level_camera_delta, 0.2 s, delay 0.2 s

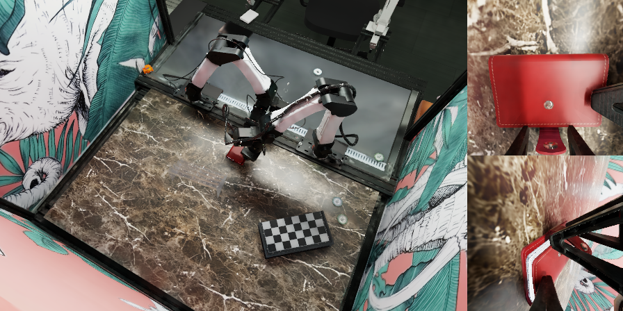R 47 1124 644, -41 55 -73, -26 -84 -48, 0. L 56 1123 580, -23 96 14, 52 0 86, 41. Camera 1150, 0 89 45, 100 1 0

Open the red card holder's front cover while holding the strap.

R497503503503502500500 L509490495500500498501
